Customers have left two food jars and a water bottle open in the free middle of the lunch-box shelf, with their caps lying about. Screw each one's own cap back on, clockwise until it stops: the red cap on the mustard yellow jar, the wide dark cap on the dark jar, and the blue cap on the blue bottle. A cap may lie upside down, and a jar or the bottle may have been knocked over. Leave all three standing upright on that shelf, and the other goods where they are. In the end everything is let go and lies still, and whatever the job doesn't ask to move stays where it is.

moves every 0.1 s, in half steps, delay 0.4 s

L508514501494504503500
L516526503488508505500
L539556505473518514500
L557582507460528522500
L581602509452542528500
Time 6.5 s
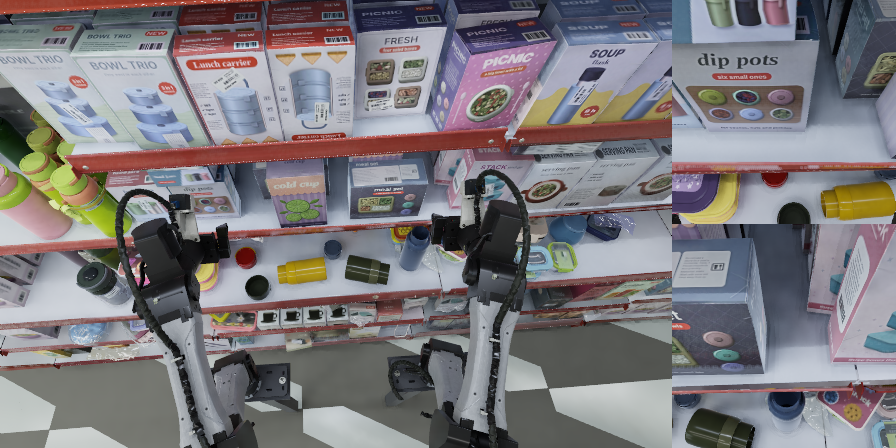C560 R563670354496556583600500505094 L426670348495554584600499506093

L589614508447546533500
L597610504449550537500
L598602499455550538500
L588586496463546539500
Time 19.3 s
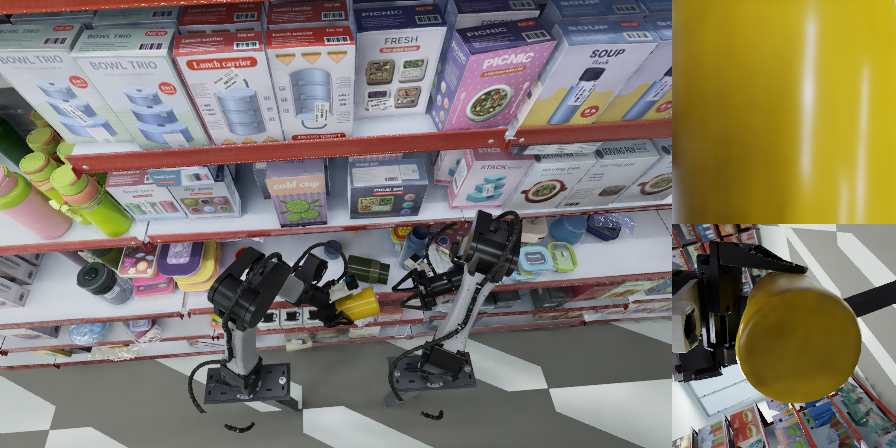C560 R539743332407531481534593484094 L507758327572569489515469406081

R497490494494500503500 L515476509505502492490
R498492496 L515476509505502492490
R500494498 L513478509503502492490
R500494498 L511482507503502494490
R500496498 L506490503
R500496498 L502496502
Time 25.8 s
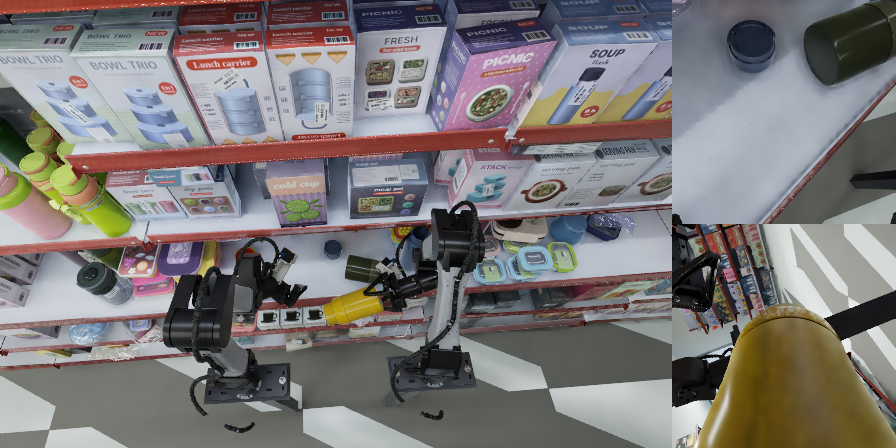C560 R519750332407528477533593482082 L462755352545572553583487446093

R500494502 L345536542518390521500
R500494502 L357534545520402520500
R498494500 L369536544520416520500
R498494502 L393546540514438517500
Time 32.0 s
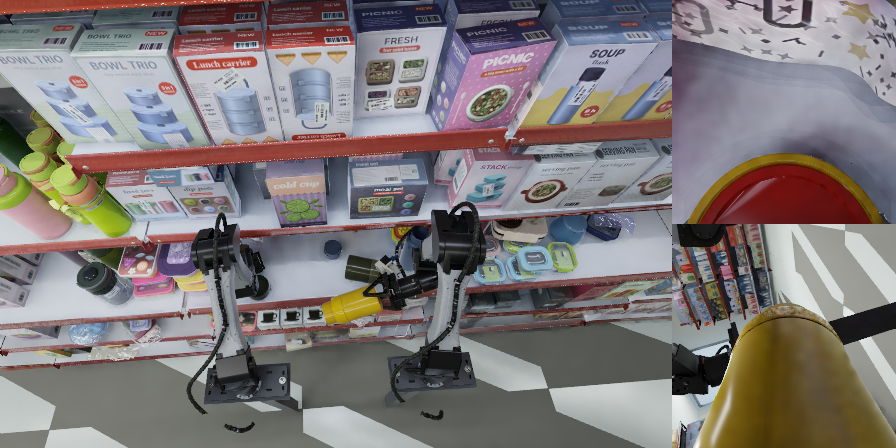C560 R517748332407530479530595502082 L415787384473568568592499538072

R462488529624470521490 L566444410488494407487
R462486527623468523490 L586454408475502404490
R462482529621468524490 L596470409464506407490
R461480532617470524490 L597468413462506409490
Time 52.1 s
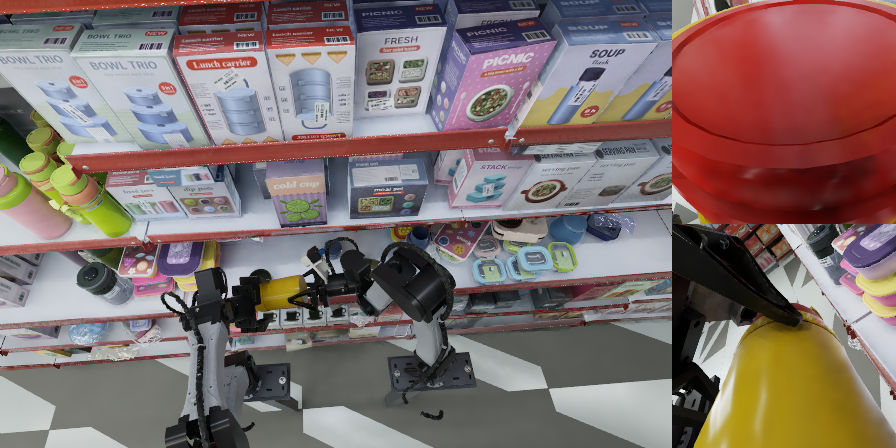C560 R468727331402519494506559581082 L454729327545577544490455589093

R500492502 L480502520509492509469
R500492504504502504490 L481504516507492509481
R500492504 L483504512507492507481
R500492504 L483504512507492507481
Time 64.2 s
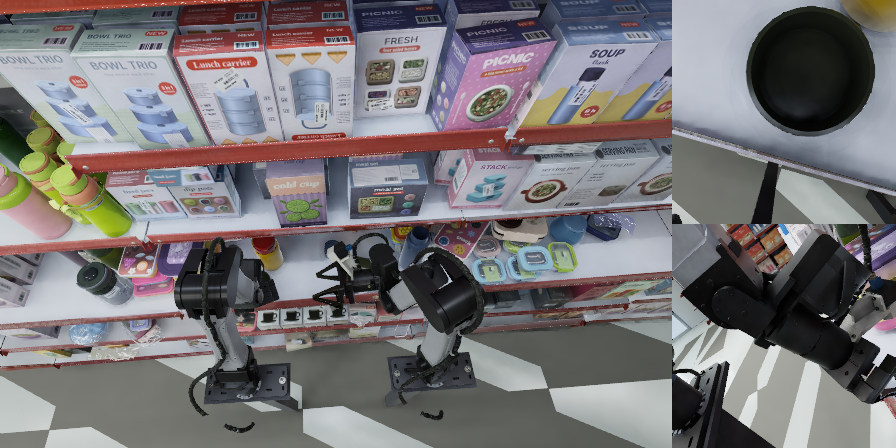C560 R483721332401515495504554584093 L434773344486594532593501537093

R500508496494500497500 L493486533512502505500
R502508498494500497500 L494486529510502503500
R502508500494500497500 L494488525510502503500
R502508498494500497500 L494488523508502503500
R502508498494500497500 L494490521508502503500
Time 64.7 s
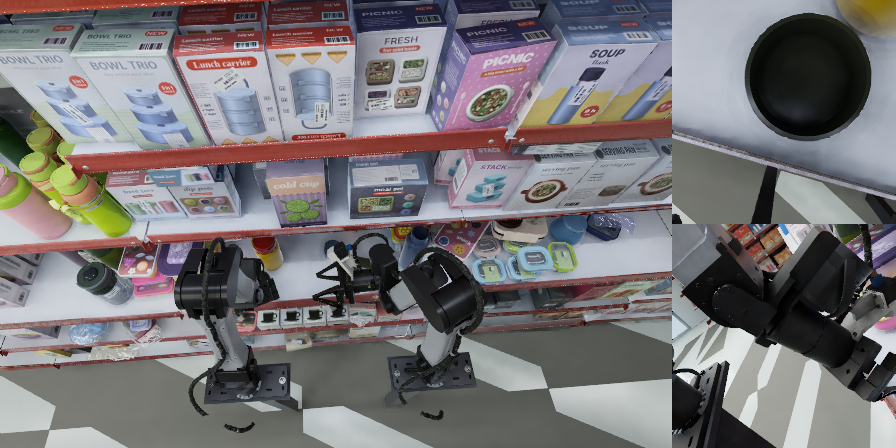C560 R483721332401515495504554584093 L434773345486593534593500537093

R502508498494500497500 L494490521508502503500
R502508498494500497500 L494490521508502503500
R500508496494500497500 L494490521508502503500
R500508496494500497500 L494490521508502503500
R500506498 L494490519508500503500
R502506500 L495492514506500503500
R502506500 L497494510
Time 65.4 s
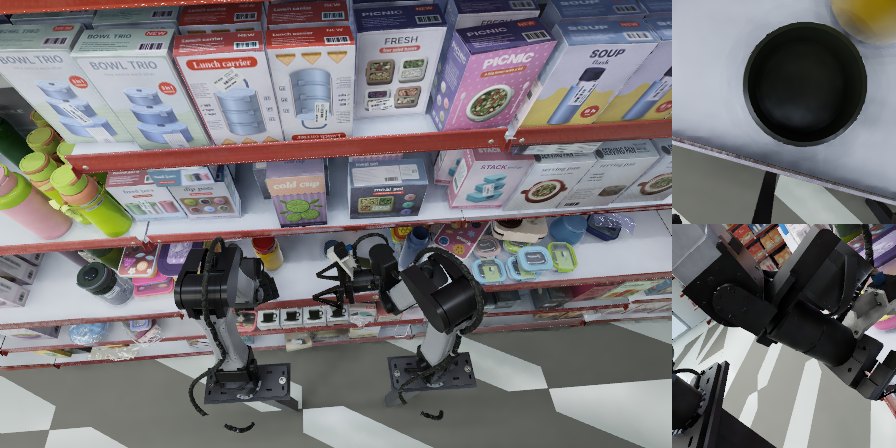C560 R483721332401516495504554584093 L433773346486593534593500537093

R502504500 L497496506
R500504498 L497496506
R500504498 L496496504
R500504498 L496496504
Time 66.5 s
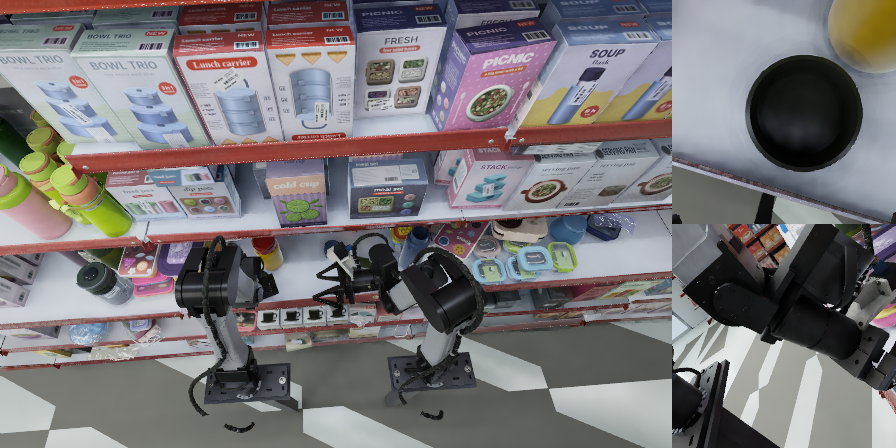C560 R483722332401516495504555583093 L433772350482589541592500540093

R502504500 L501536532517486507500
L489538531510490503500
L483540530506492503500
L475536534504494504500
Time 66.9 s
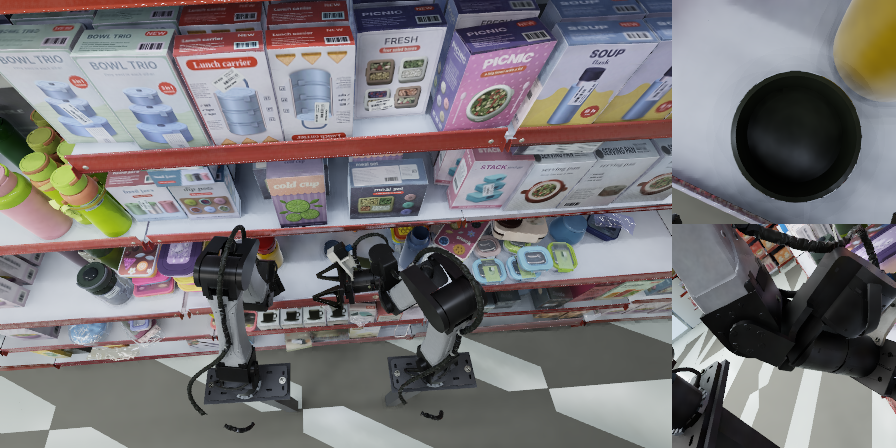C560 R483722332401516495504555583093 L435778353472585545587502550093

L469536533502494502500
L474530524
L483524518500498500500
L495516507
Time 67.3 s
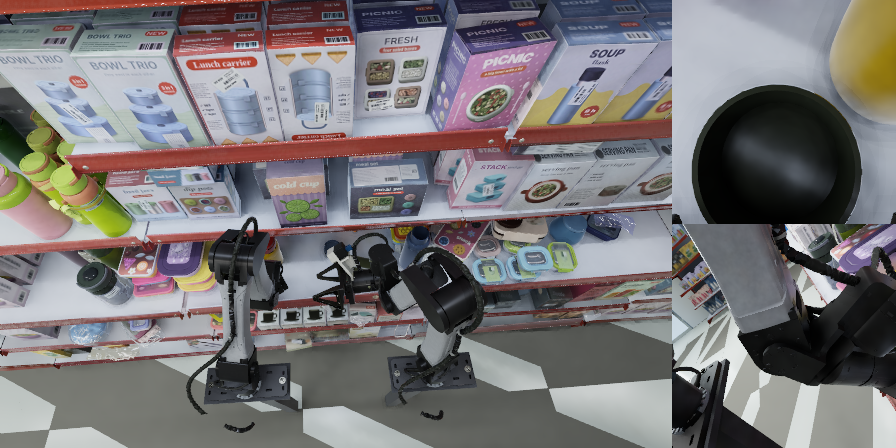C560 R484722332402516495505556583093 L434785357471583547585501552093

L500510500
L501506494
L501506494
L501506494
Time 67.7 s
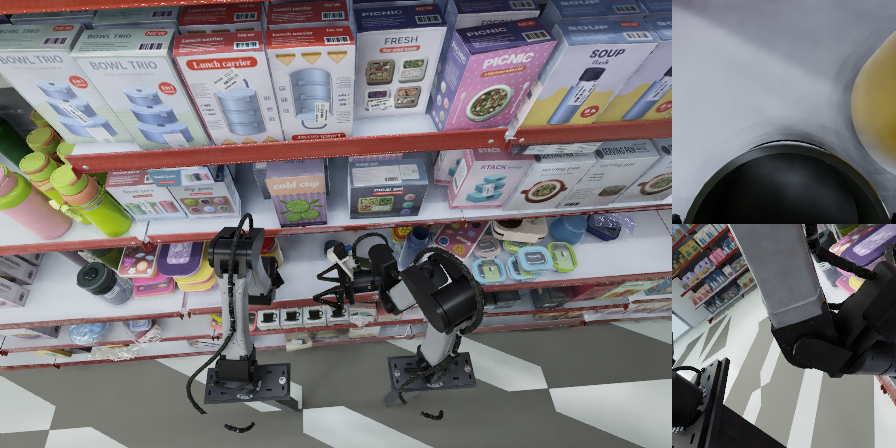C560 R484723332402517494505557582093 L430789363468582547584501555093

L501506492
L501506494
L501506494
L501506492
L501506492
L501506492
L501506492
L501506492
L501506492
L501506492
L499504494
L500502496
hold
L500500496
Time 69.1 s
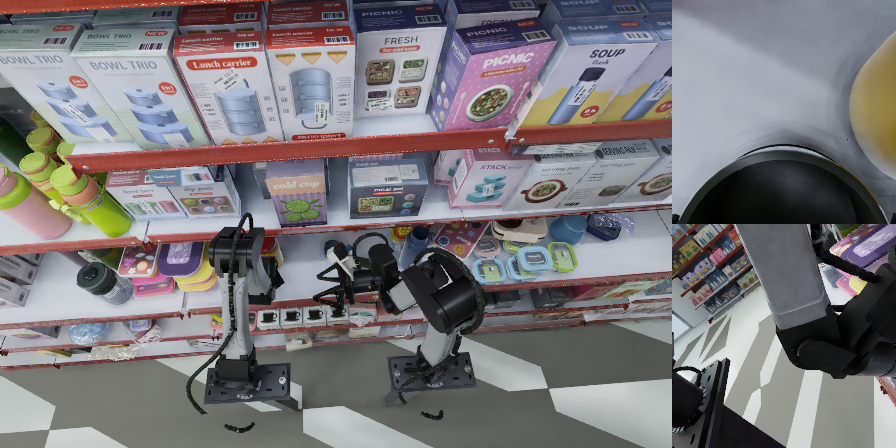C560 R484722332402517494505556582093 L430790363469583547584501555093

hold
hold
hold
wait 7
L500500500500500500469
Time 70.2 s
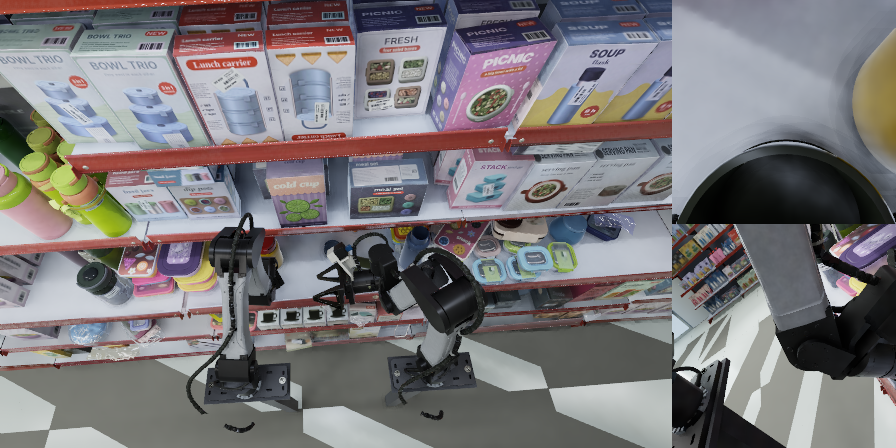C560 R484722332402517494505557582093 L430790362469583547584501554093

L500500500500500500469
L500500500500500500483
L500500500500500500483
L500500500500500500483
R492514505486508495500 L499486494
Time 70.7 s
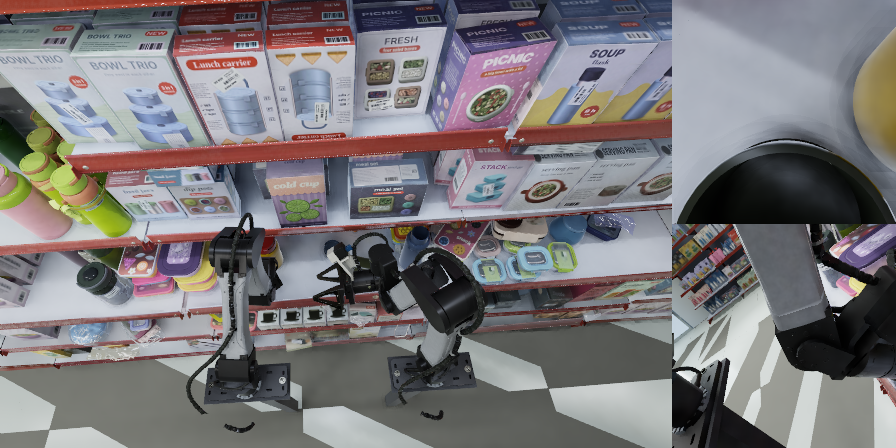C560 R484722332402517494505557582093 L430790362469583547584501554081

R485528507471514491500 L501474488496500500490
R471558513440530481500 L505450490498498498490
R459586516416542475500 L510426501
R449606511401548471500 L503416490507488483490
R445610511401552469500 L495422468508480471490
R442602507411550472500 L495438422497466446490
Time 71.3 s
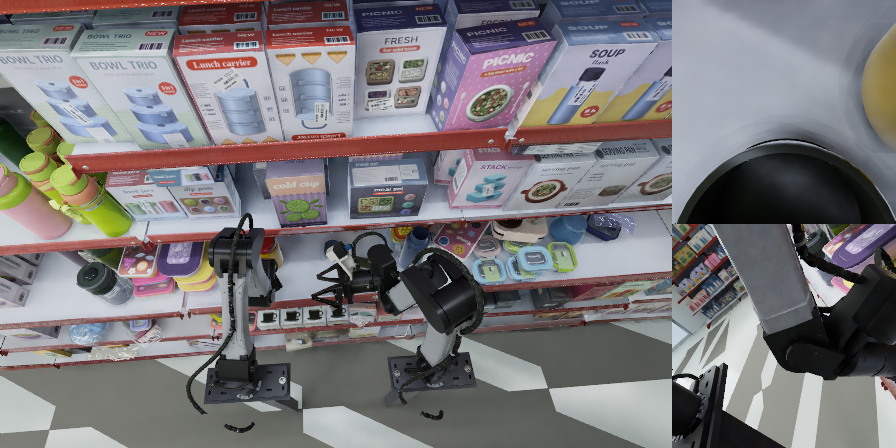C560 R482725333402520498512565575093 L430789359469584544584503554081

R446598503417548473500 L493448394490454427490
R454590498436540478500 L513464400482452413490
R457578496452530482500 L535482415478456408490
R464556499471518489500 L558500433472464406490
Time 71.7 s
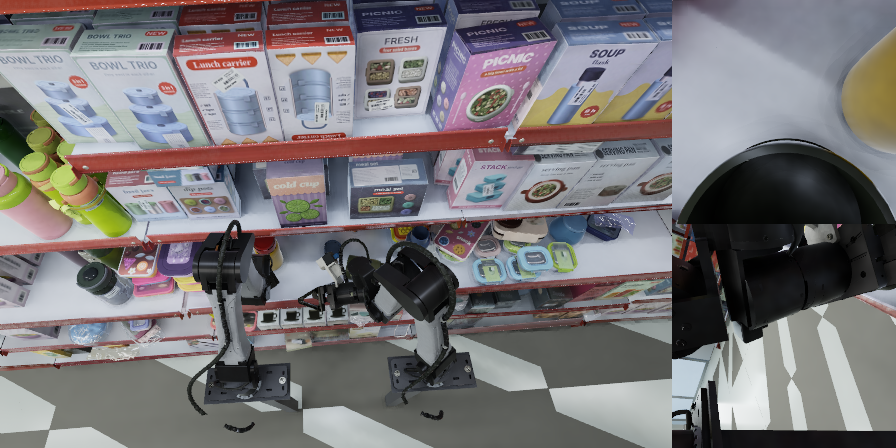C560 R475740330407535502533586538093 L430777357473585546581494558081

R466538505485510493500 L569504440468468406490
R477522508494506497500 L575490457468470408490
R486518505 L575484465468470408490
R496518500 L577480463462466405490
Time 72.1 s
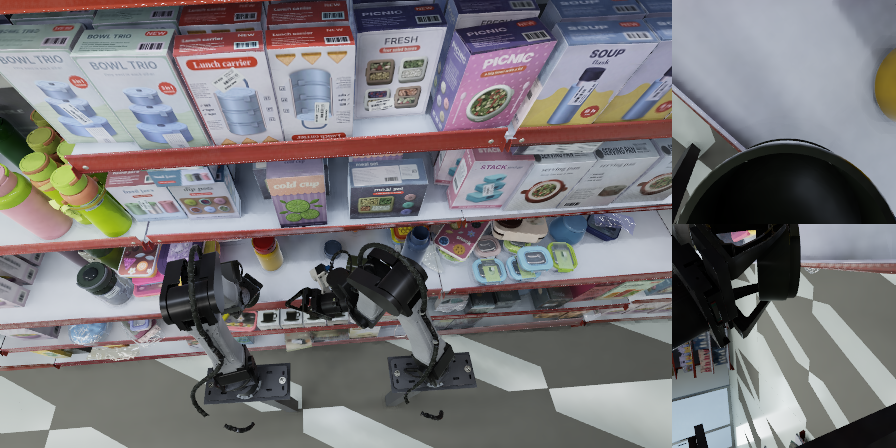C560 R467752328412547503547588504093 L426771343496593537556472578081

R498518498 L579474461457462401490
R498516498 L573466467457456399490
R498516498 L568460472457452399490
R498516498 L560456477455448400490
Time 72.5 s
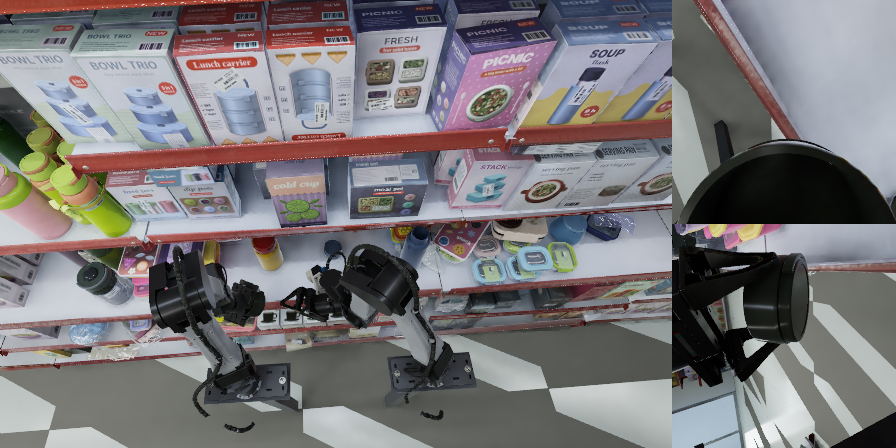C560 R464754328412548505548588500093 L433771337529592526529466589081

R498516498 L553452483453446400490
R498516498 L545452488453442402490
R496512498 L539452491451440404490
R496506498 L533456489450440406490
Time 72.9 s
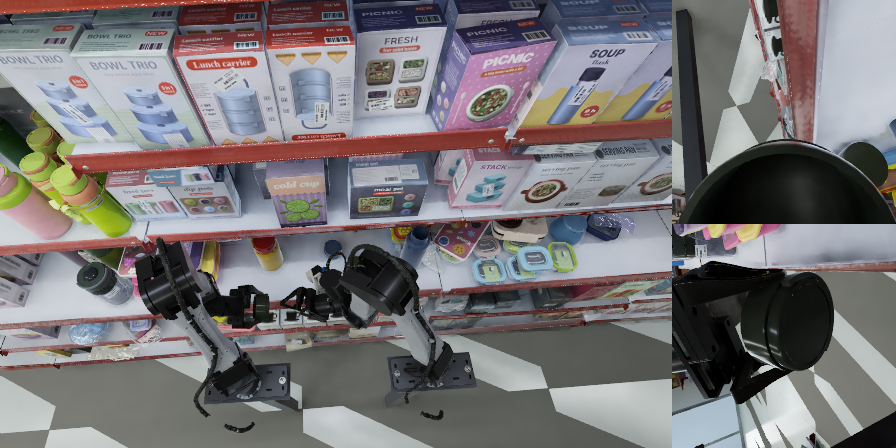C560 R464754328412548505548588499093 L440770333565573521491480598081

L525460492448440408490
L519466492453444418490
L517470492455450426490
L515472493463462439490
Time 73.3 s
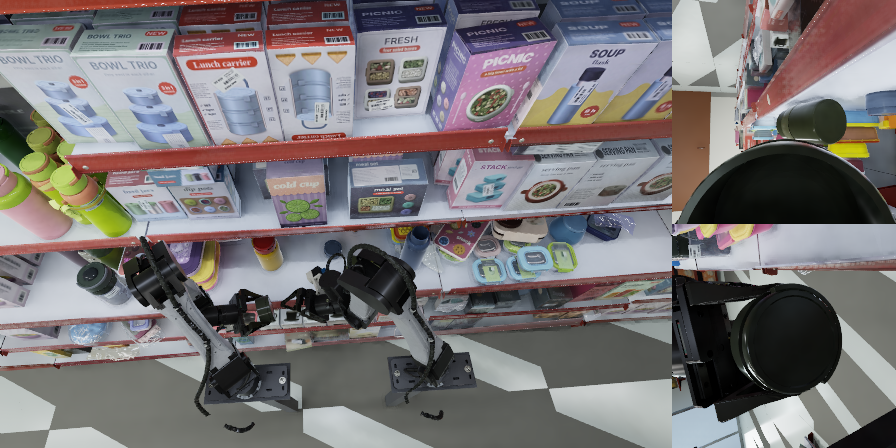C560 R464756328413549504549587499093 L444769330583547529463509592081

L512476495468470451490
L508474499475480464490
L506472501479486472490
L506472503482490476490
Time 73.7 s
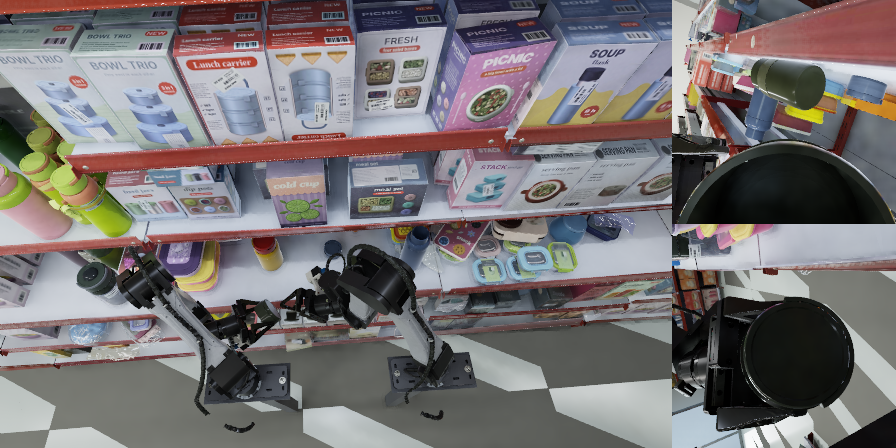C560 R464756328413549504549587499093 L446769328586529542450534580081

L506474501484490477490
L506474501484492477490
L506474499484492477490
L506474499484492477490
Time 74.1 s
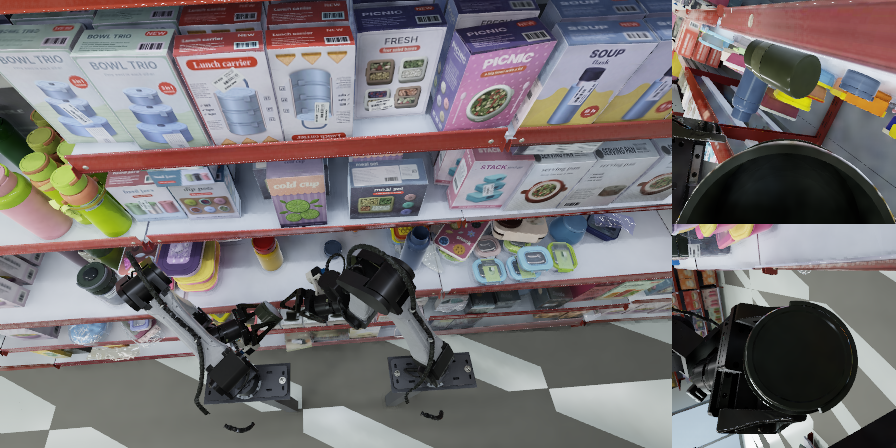C560 R463756328413549504549587499093 L446769328585523546448543574081

L508476499484492479490
L508476499484492479490
L508476499484492479490
L508476499484492479490
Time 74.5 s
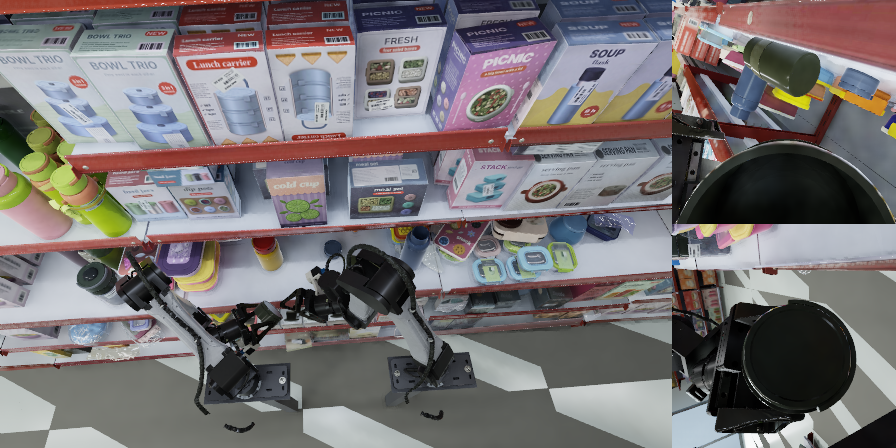C560 R463756328413549504549587499093 L446769328585523547448543574081

L508476499484492479490
L508476499484492479490
L508476499486494479490
L508476499486494479490
L508478499486494481490
L506480499489494485490
L506482499489496485490
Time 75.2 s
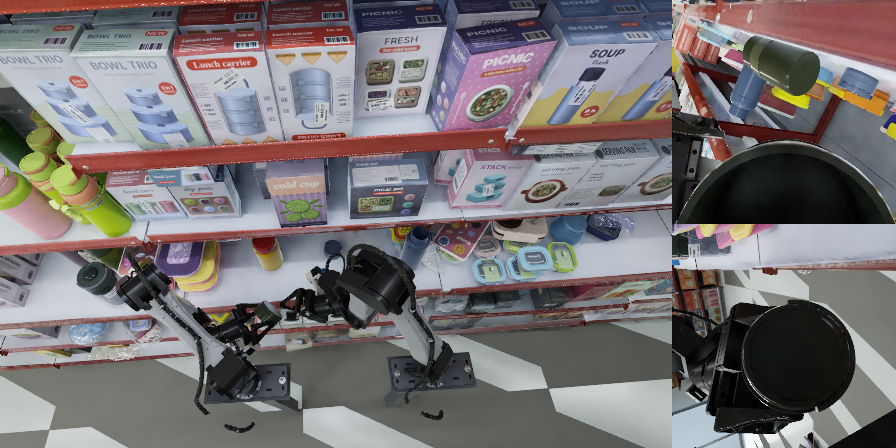C560 R463756328413549504549587499093 L446769328585522547448544573081

L506482499489496485490
L506482497489496485490
L506482497489496485490
L506482497489496485490
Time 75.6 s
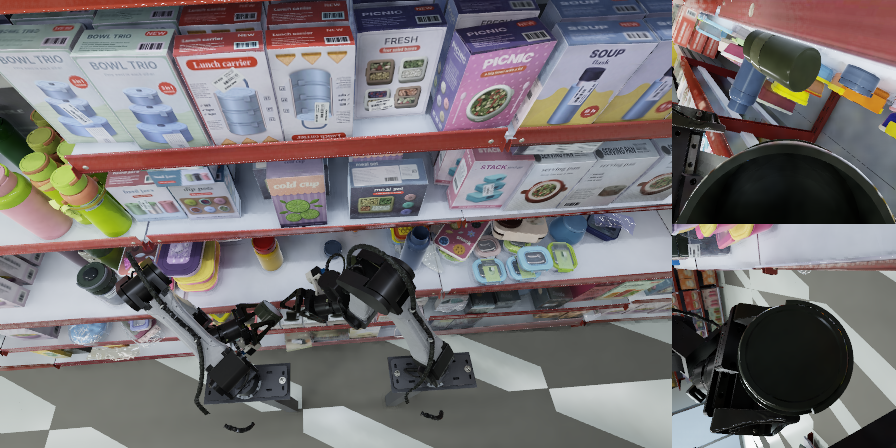C560 R463756328413549504549587499093 L446768328585521548448546572081

L506482497489496485490
L506482497489496485490
L506484499489496487490
L504488500491498491490
L502492500493498495490
L502494498495500494490
L502494498
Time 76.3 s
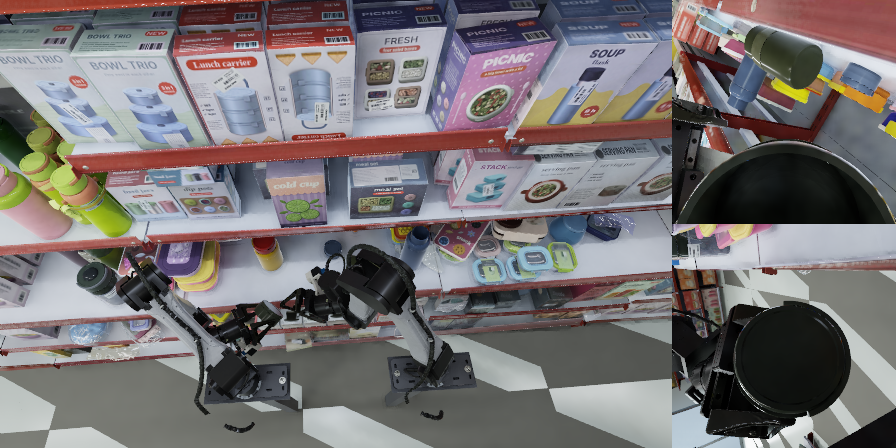C560 R463756328413549504549587499093 L447767328585519548449550570081

L502494498
L502496500
hold
hold
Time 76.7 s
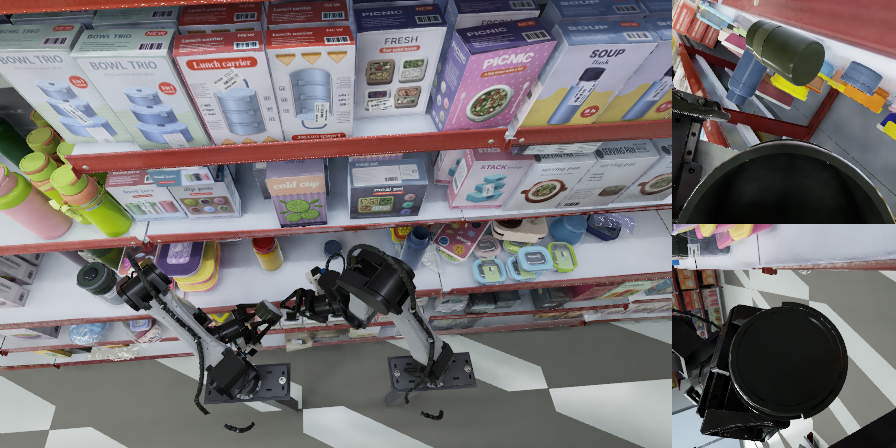C560 R463756328413549504549587499093 L447766328585518549450552569081

R486506503498502502500
R472510506
R459516508498504502500
R453516508498506504500
R451518508498506502500
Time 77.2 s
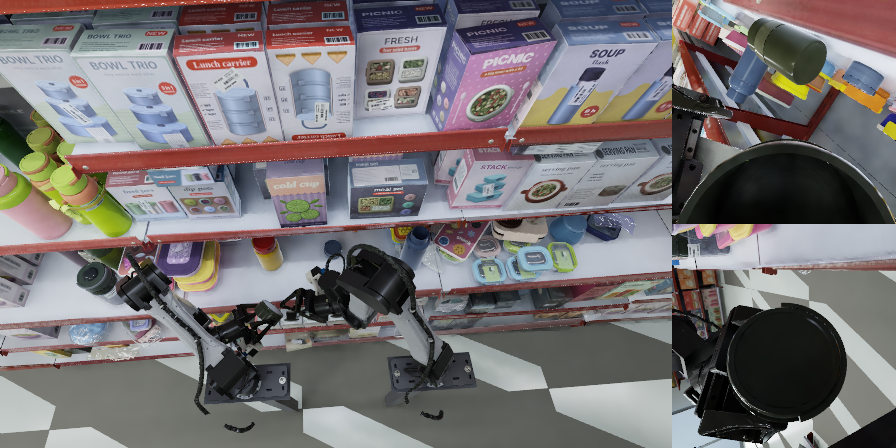C560 R463756328413549504549587499093 L447766328585518549450553569081

R451520508498506502500
R451516510498506504500
R451518508498504502500
R462516505
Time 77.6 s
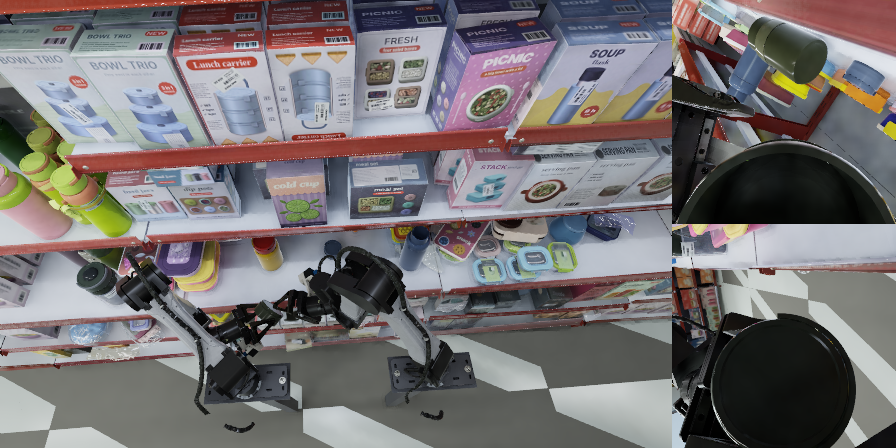C560 R457760328413550503550587499093 L447766328586518549450553568081

R470512505
R486506503
R496506502
R502504502
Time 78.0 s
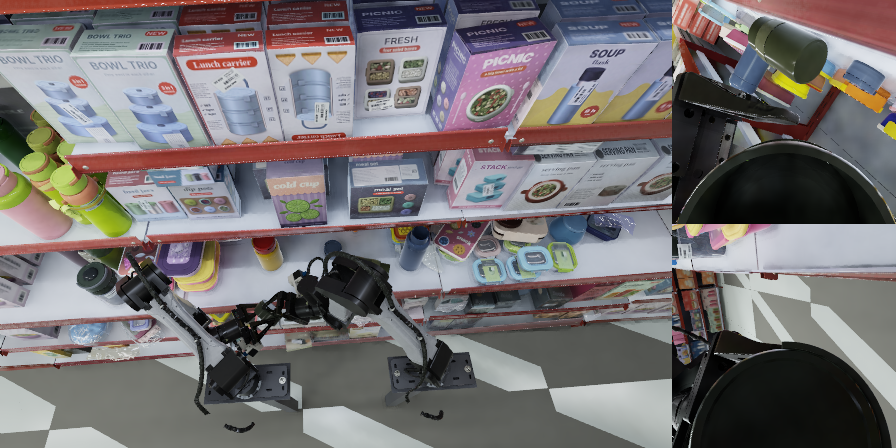C560 R447764329413548504548587500093 L447766328586518549450553568081

hold
hold
R500502500496502500469
R500502500496502502469
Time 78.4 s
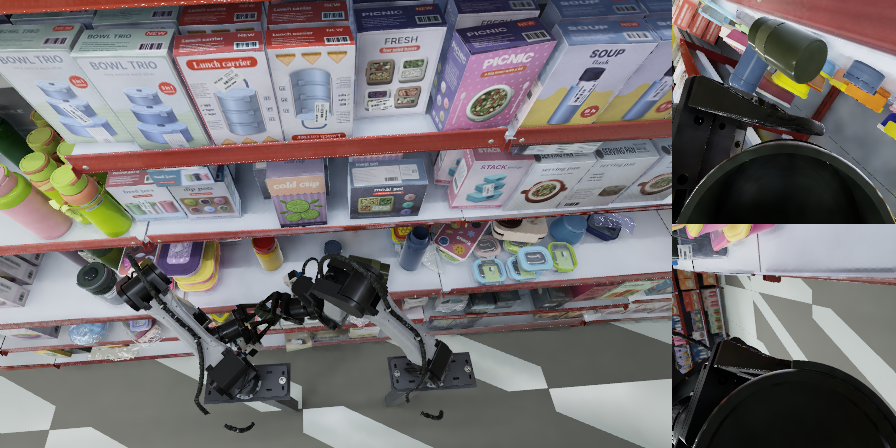C560 R445765329413548505548587500093 L447766328586518549450553568081

R500502500496502502481
R500502500496502502481
R502502500496502500481
L500500498500500500514
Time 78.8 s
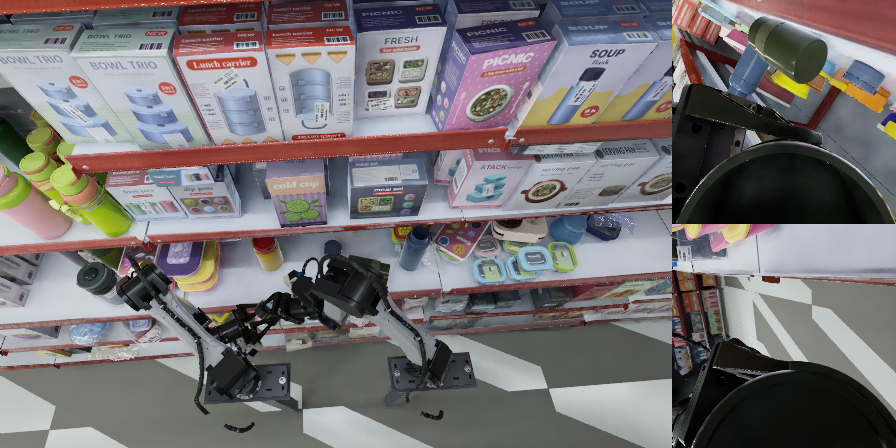C560 R446765329413549505549587499082 L447766328586518549450553568081

L500500498500500500514
L502500498500500500512
hold
hold
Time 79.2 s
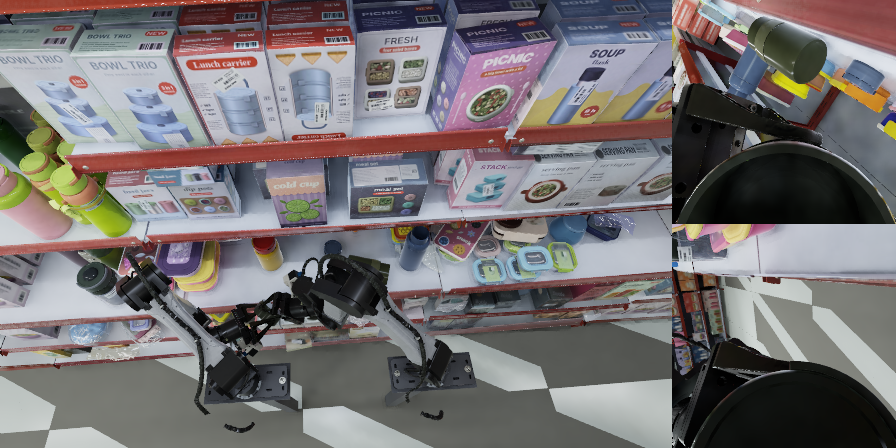C560 R445765329413548505548588499082 L447766328586518549450553569081

hold
L495496490498502500500
L490492481498506500500
L475486468498508498500
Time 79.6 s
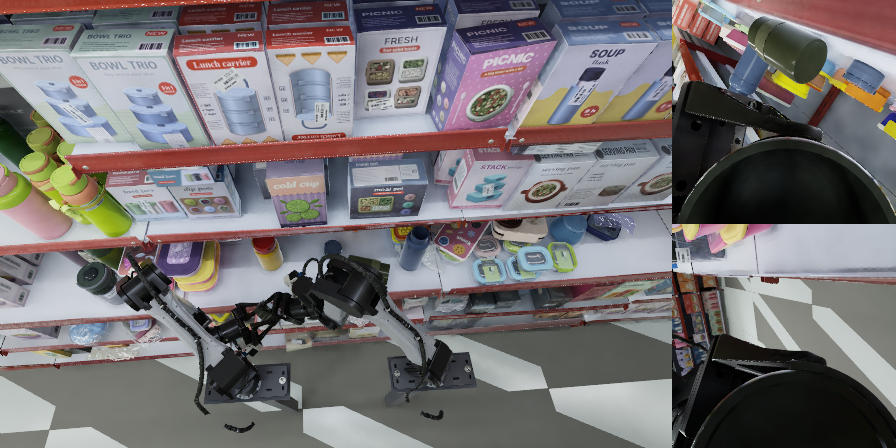C560 R446765329413549505549587497082 L447766328586518549450553569093

L464484457498512498500
L456484452498512498500
L457482450496512496500
R510512517513504489490 L460488459498510498500
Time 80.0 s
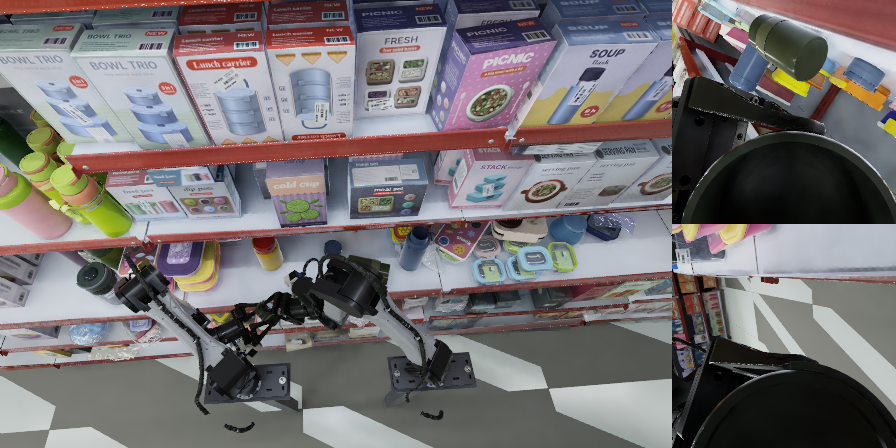C560 R446765329413549505549587497082 L446765328585517549450553568093

R519524534526510476490 L463494469498506500500
R542542565548514452490 L480496478498506500500
R558550593568518432490 L494496482498508498500
R558536615579516421490 L505496486498508498500
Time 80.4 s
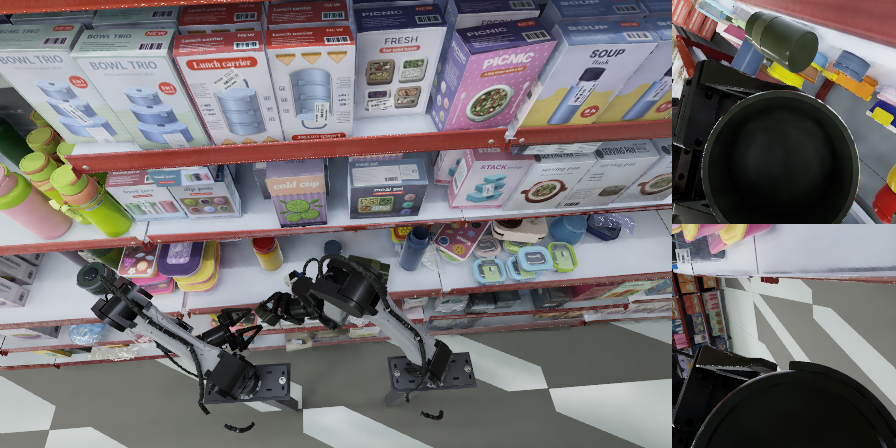C560 R446765330413549505549587497082 L435763323584518551448552567093

R551516626583514418490 L505498488498508498500
R552500632581512415490 L505500490498508498500
R560496629578512411490 L503500490498508498500
R559496619571514411490 L503500490498506498500
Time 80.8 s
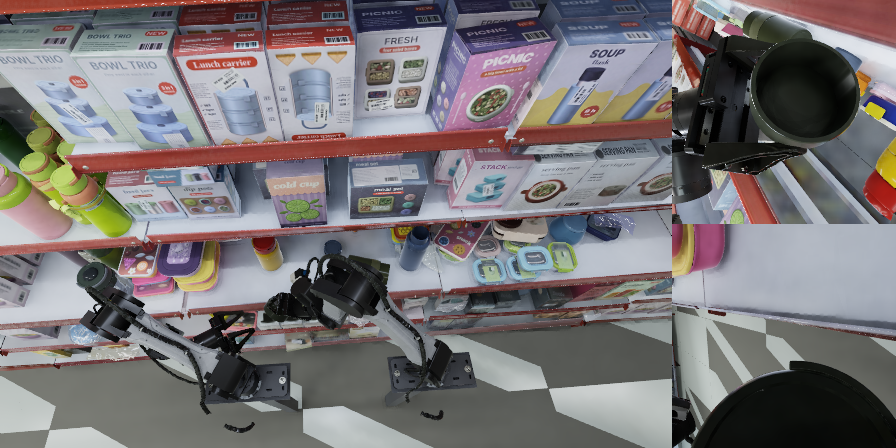C560 R453776338430567525571569512082 L433763321584518551448552568093

R558504609563516414490 L503500490498506500500
R547540576542512434490 L503500490496506500500
R534568547526508454490 L503500490496506500500
R530574519511506469490 L503500490496506498500
